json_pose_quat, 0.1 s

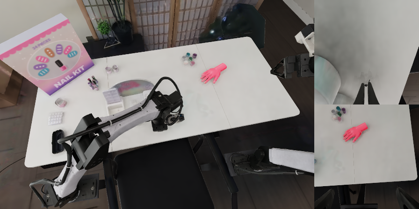R 269 -445 326, 49 0 -87, -2 -100 -1, 92. L 230 3 30, 0 1 -100, -100 0 0, 4. Camera 14 39 724, 43 -6 -90, -14 -99 0
{"right": {"position": [0.269, -0.445, 0.326], "rotation": [0.003, -0.967, 0.011, -0.253], "gripper": 0.092}, "left": {"position": [0.230, 0.003, 0.030], "rotation": [0.003, -0.707, 0.707, 0.006], "gripper": 0.004}}

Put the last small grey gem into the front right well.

{"left": {"position": [0.229, 0.004, 0.030], "rotation": [0.002, -0.707, 0.707, 0.002], "gripper": 0.001}}
